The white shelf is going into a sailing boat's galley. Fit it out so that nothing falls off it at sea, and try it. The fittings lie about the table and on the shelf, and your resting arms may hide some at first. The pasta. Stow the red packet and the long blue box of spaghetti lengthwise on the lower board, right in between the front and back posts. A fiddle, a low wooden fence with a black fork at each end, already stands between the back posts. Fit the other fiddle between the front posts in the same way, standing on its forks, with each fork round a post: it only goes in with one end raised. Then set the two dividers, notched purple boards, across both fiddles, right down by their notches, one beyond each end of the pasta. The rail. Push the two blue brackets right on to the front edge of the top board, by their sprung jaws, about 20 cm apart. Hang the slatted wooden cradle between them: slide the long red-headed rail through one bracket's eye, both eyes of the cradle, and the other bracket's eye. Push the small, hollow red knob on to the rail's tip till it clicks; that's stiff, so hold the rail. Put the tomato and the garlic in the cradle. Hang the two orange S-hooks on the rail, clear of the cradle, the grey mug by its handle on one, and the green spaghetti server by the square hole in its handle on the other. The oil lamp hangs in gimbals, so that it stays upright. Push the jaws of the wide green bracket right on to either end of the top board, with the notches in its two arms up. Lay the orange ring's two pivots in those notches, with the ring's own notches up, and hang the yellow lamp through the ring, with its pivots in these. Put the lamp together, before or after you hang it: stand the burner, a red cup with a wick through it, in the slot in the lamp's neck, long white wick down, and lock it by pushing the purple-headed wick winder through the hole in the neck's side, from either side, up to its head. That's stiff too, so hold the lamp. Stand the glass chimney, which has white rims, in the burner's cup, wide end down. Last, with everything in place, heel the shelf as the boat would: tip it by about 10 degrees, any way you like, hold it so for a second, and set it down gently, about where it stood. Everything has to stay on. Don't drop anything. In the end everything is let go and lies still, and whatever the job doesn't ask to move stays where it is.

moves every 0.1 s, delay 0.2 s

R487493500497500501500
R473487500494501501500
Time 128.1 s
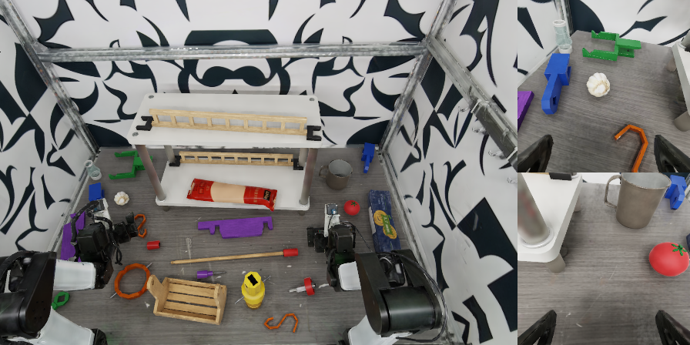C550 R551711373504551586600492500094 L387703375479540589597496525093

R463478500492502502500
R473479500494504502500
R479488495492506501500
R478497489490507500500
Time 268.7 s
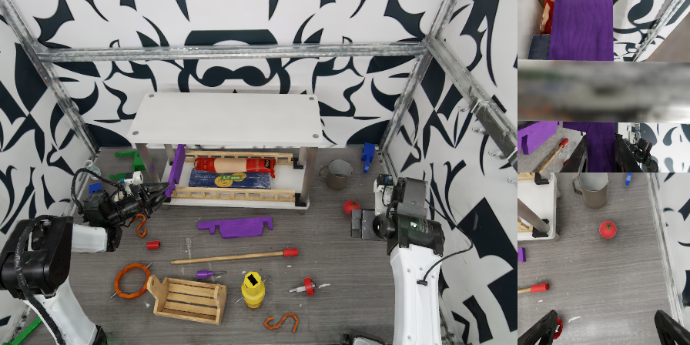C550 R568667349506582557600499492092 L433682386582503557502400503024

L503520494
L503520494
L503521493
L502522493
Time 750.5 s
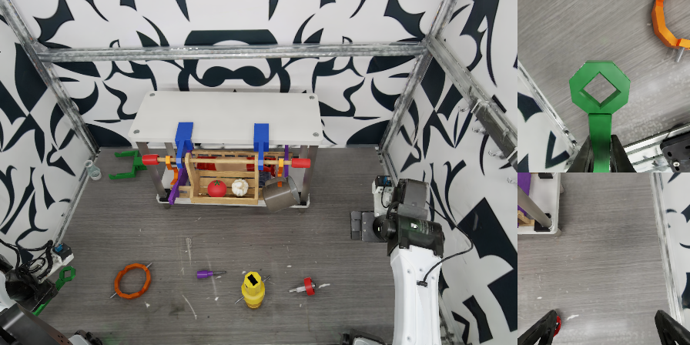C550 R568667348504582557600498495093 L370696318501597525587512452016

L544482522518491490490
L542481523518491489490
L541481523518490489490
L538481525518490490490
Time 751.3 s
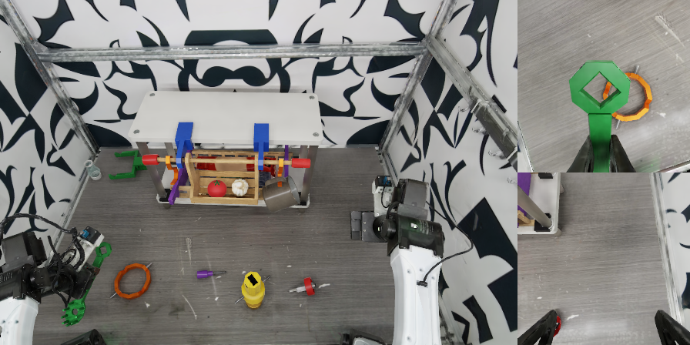C550 R568667348504582557600498495093 L398685328511583555592512462016

L527473531521485492490
L525470533522484492490
L523468534524482492490
L524466535525481491490
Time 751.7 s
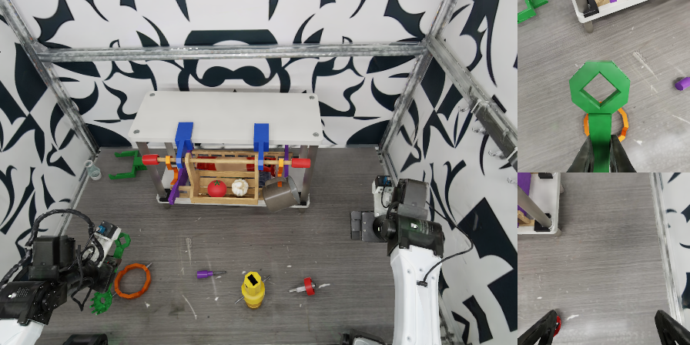C550 R568667348504582557600498495093 L412681333516575564593510465016

L524465535525481490490
L524463537525481489490
L524462537526481489490
L526462535526483489490
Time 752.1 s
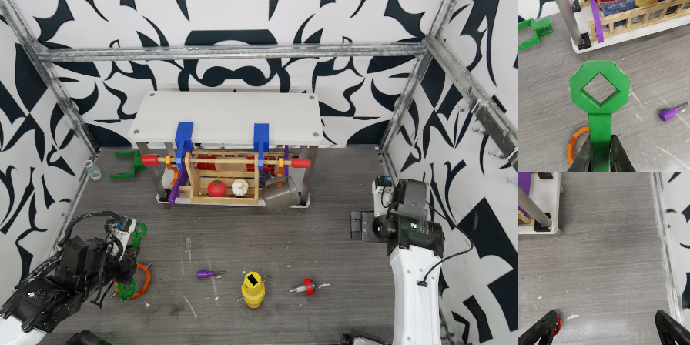C550 R568667348504582557600498495093 L423676339514564576596511474016

L527460533527484488490
L528458533527484487490
L528457531527485486490
L524461531525486486490
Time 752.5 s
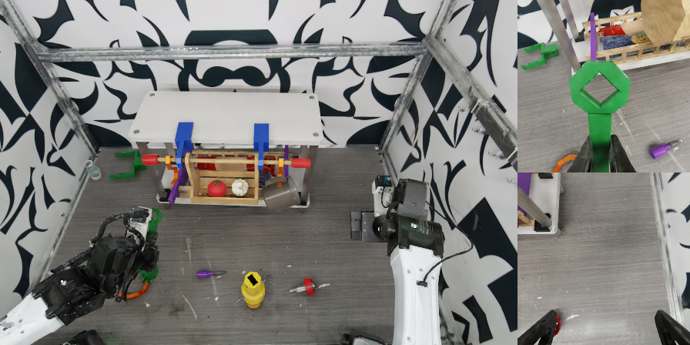C550 R568667348504582557600498495093 L434671346509550586598511483016

L518462529523488486490
L513463527521489487490
L512466522518491488490
L508470515515494489490
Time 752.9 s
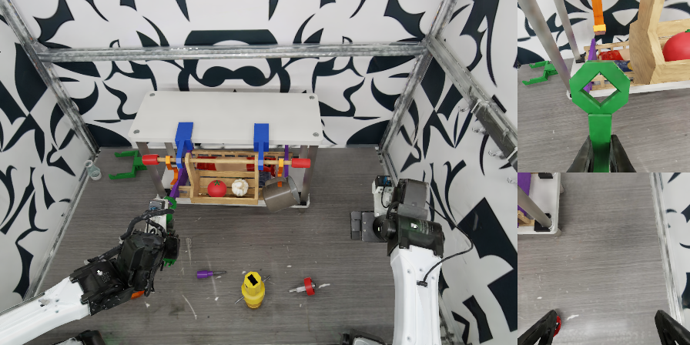C550 R568667348504582557600498495093 L441668354503538592599510492016

L504472514513496490490
L502474513511496491490
L501480514509497493490
L500484514508497494490
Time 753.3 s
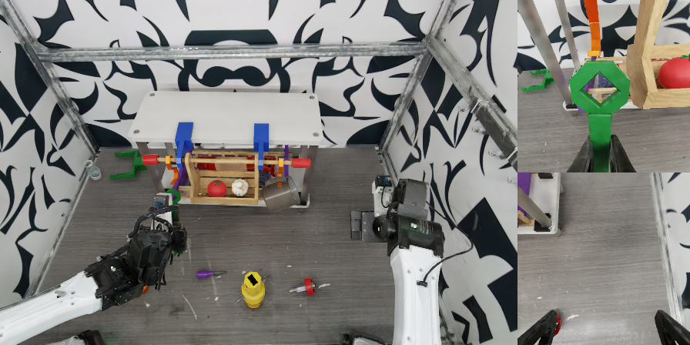C550 R568667348504582557600498495093 L444666357503532595600505495016

L499483514508498494490
L501483513508499494490
L502484512507500495490
L503484509507500495490
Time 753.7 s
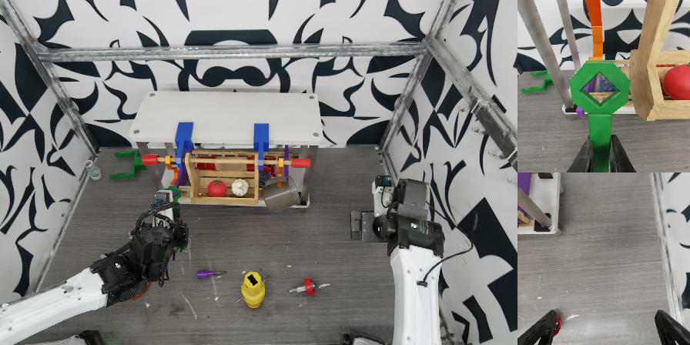C550 R568667348504582557600498495093 L443667360501531595600505498016

L502483507507500495490
L502482505507500495490
L502483505506500495490
L501483505506500495490
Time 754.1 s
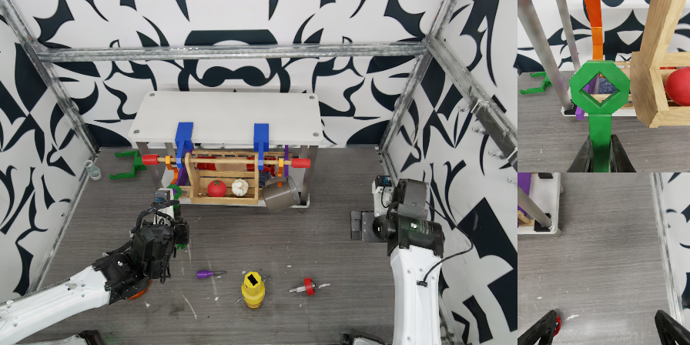C550 R568667348504582557600498495093 L444667361501530595600505498016

L501483505506500495490
L501483505506499496490
L501483504506499496490
L501483504506499496490
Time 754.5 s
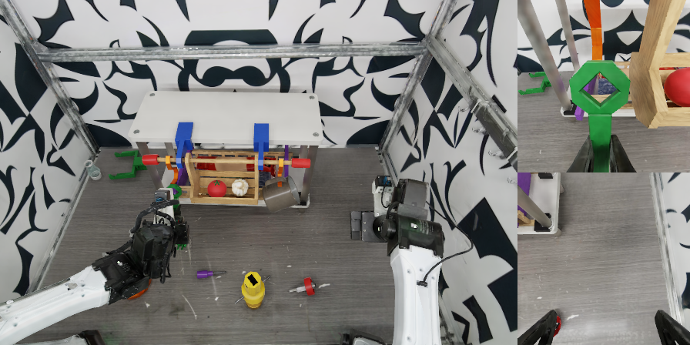C550 R568667348504582557600498495093 L444667361501530595600505497016

L501483504506499496490
L501483504506499496490
L501483504506499496490
L501483504506499496490
L501485504505499496490
L500488503504499497490
L499491502503499498490
L499492502503499498490
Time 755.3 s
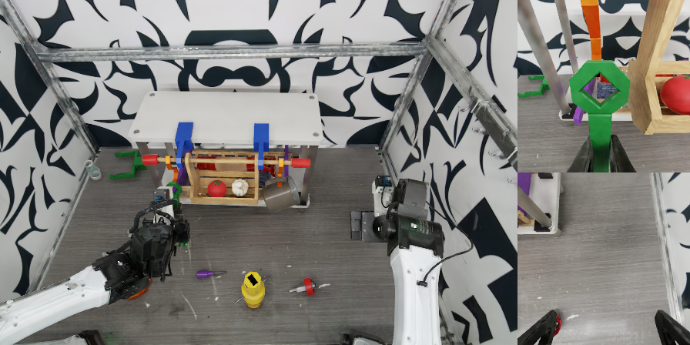C550 R568667348504582557600498495093 L444665362502528596600502497016

L499493502502499498490
L499493502
L498494501
L498494501
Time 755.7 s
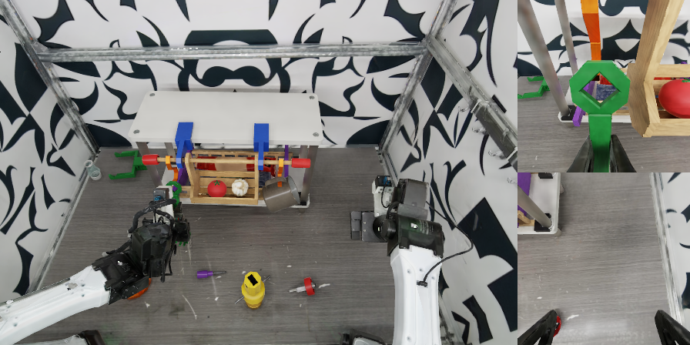C550 R568667348504582557600498495093 L444665362502527596600502497016

L498494501
L498494501
L498494501
L498494501
L499494501
L499495501
L499496500
L499497500
L499498500
L499498500
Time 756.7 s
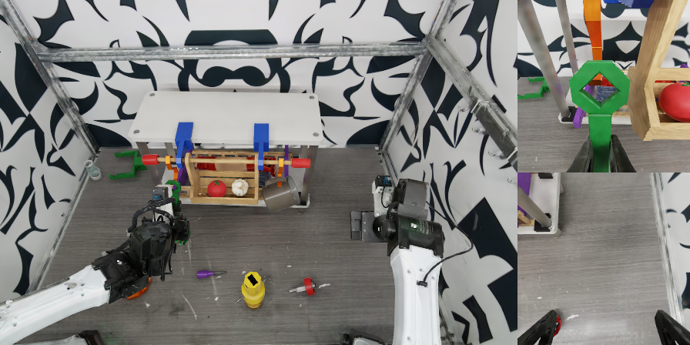C550 R568667348504582557600498495093 L444664363502526597600501498016

L499498500
L500498500
L499498500
L499498500
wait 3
L498498502503501499490
L497498504504502498490
L498500503503502499490
L501506500501503500490
L504510498499504502490
L503513497497503503490
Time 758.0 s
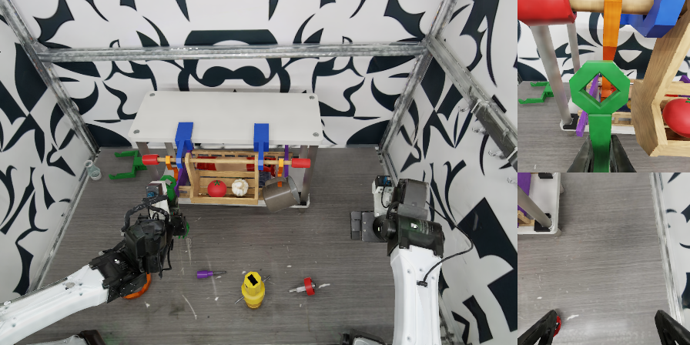C550 R568667348504582557600498495093 L443660364501521598600497500016

L503514497497503503490
L502514497497503503490
L502514497497503503490
L502514497497503503490
L503513497497503503490
L503513497497503503490
L502511497497503503490
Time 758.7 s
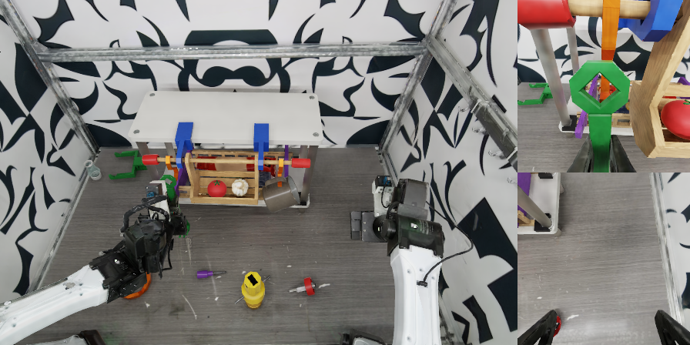C550 R568667348504582557600498495093 L443661364502521598600498499016

L502510498498502502490
L502510498498502502490
L501510498498502502490
L502509498498502502490
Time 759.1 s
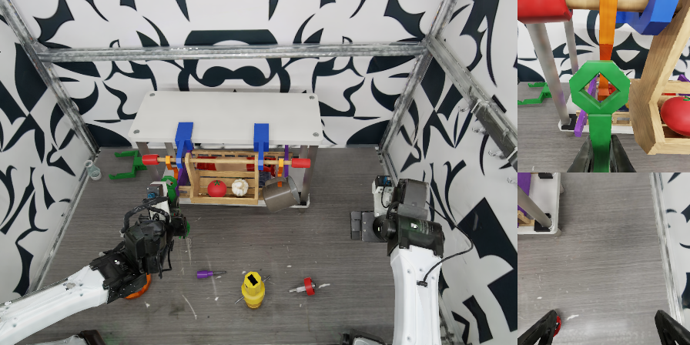C550 R568667348504582557600498495093 L443661364502521598600498498016

L502508498498502502490
L502508498498502502490
L502508498498502502490
L502508498498502502490
L502508498498502502490
L501507498
L501506499
L501503499
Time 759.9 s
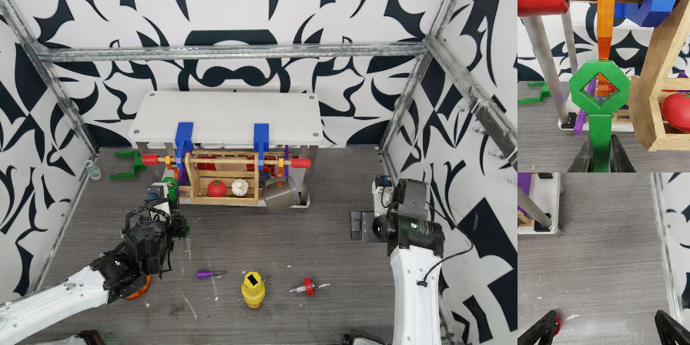C550 R568667348504582557600498495093 L443663364503522597600499497016

L500503499
L500503499
L500503499
L500503499
L500502499
L500502499
L500502499
L500502499
L500502499
L500502500
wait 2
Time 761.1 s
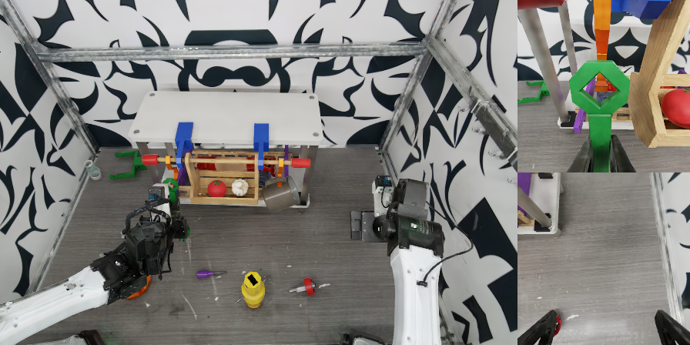C550 R568667348504582557600498495093 L443663364504523597600500496016

hold
L501501501
L502501502
L503502506
L503504509
L503505512
L503503513
L503500513
L504498513503500499490
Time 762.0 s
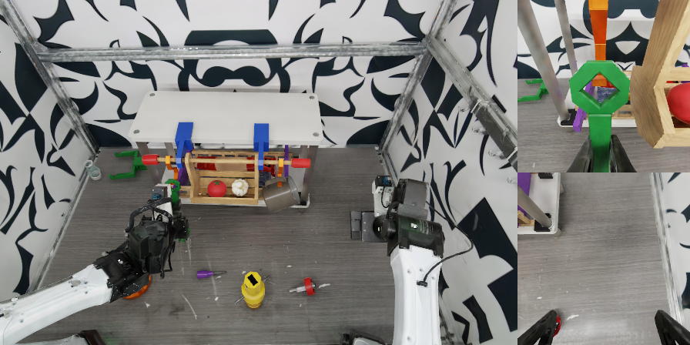C550 R568667348504582557600498495093 L443666365503525597600502496017

L503497511
L504498510
L503499511
L503499510
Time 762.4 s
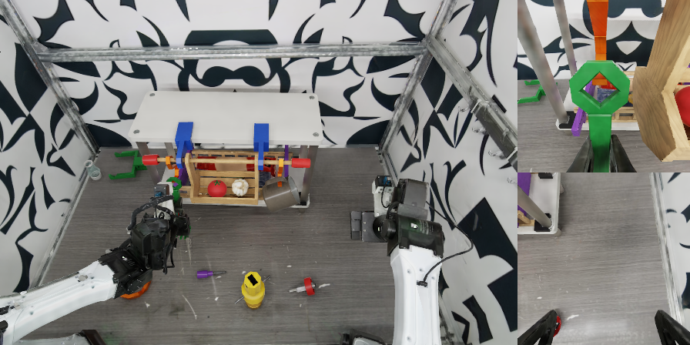C550 R568667348504582557600498495093 L443667368503524597600502496017

L502498507
L501497503
L501497502
L501497502
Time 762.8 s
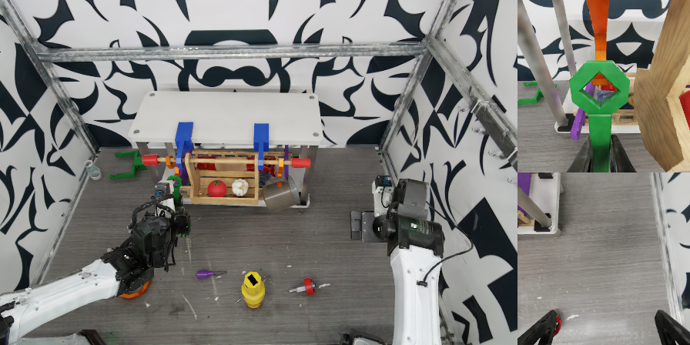C550 R568667348504582557600498495093 L444667369503524597600502496017

L500497502
L500497502
L501497502
L501497502
L500497502
L501497502
L501497502
L500497502
L500497502
L501497502
L501497502
L500497502
L500497502
L501494502
L500492502
L501492502
L501492502
L501492502
L501492502
L501492503
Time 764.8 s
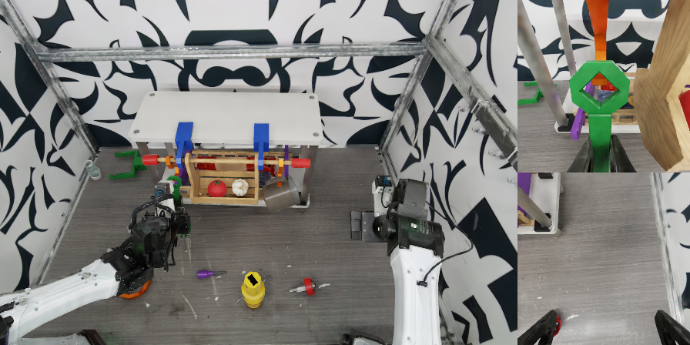C550 R568667348504582557600498495093 L443667369503524597600502496017

L501492503
L501492503
L501492503
L501492503
L501492502
L500493502
L500495501
L500496501
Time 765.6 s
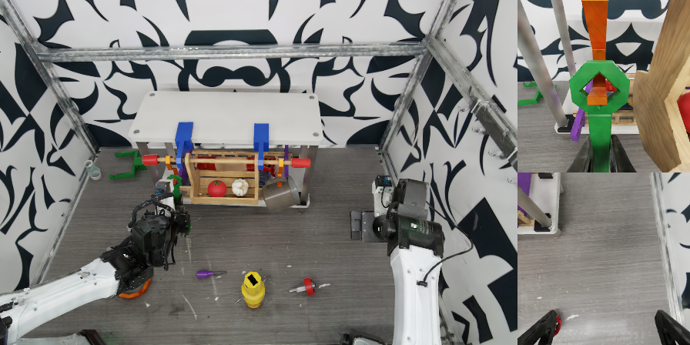C550 R568667348504582557600498495093 L444666369503524597600502496016

L500496501
L500496501
L500496501
L500496501
L500496501
L501496501
L501496501
L500497500
hold
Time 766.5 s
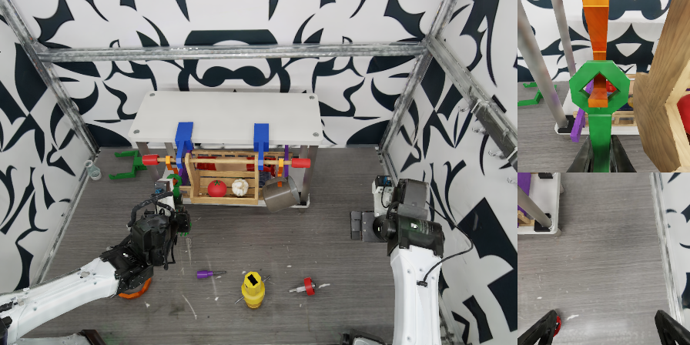C550 R568667348504582557600498495093 L444666369503524597600501496017

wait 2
L500500501502500499490
L500502502504500499490
L500504503505500499490
L500509503505500500490
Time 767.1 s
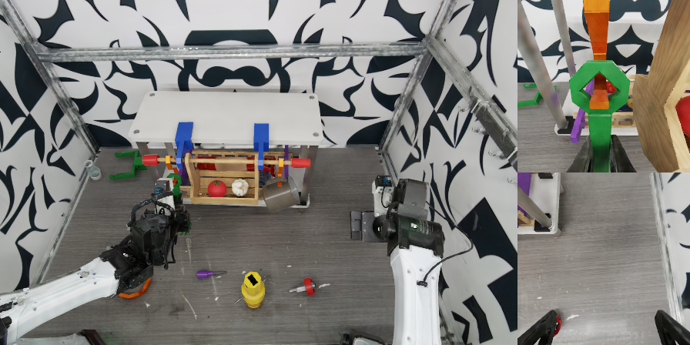C550 R568667348504582557600498495093 L444665370503522598600501496017

L500514504504500501490
L500515504504500501490
L500514503504500501490
L501512503505500501490
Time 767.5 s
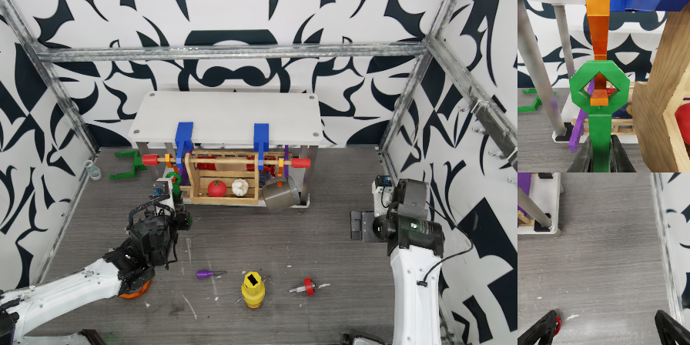C550 R568667348504582557600498495093 L444665371503516599600500497017

L501513503505500501490
L500513503505500501490
L499514502505500501490
L499512502505500501490
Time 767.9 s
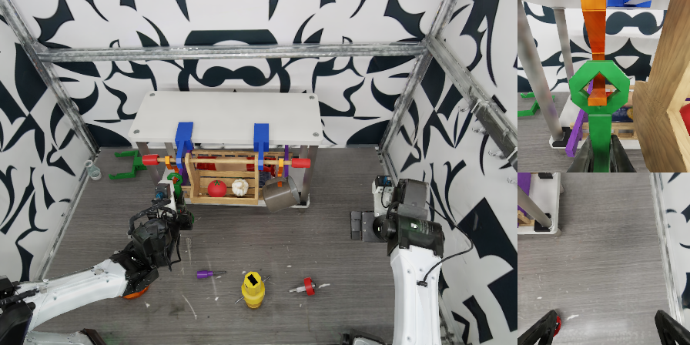C550 R568667348504582557600498495093 L444667372504511599600500496017

L499511501503500501490
L499509500
L499508498
L499511498
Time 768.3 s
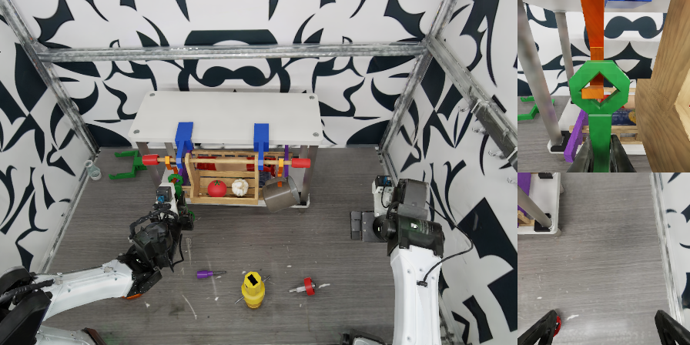C550 R568667348504582557600498495093 L444667373503506600600500497016

L499513498
L499514498
L500514498
L499514498
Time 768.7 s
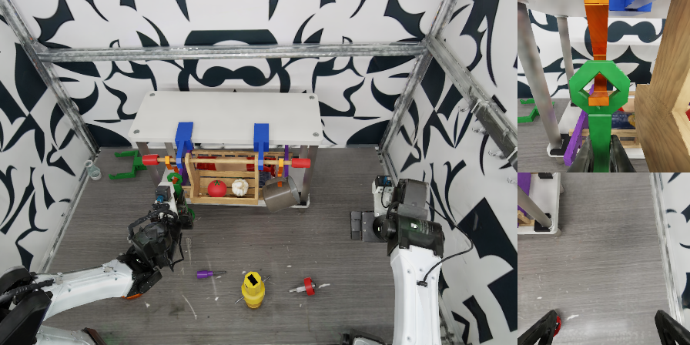C550 R568667348504582557600498495093 L444667373503505600600500497017

L499514498
L499514498
L499514498
L499514498
L500513498
L500508499
L501503500
L501503500
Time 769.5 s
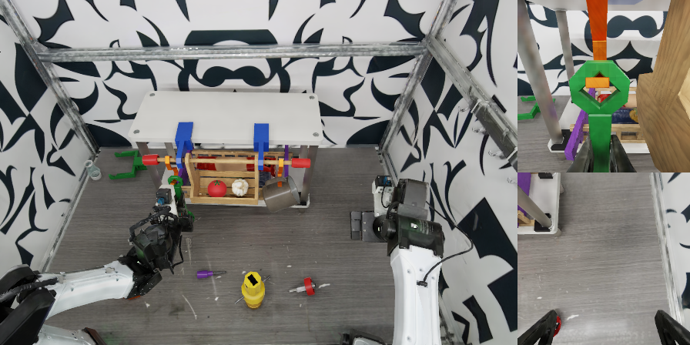C550 R568667348504582557600498495093 L444669373503506600600501497017

L501503500
L501503500
L501503500
L501503500
L500503500
L500503499
L500503499
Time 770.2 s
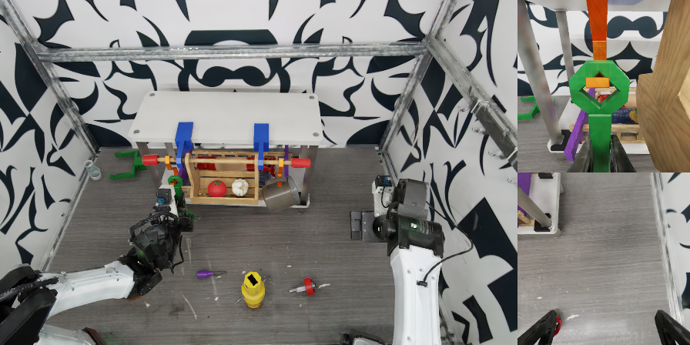C550 R568667348504582557600498495093 L444669373503506600600501497017

L500503499
L500503499499500500530
L500503499499500500530
L500503499499500500523
L500503499
L500503499
L500503500
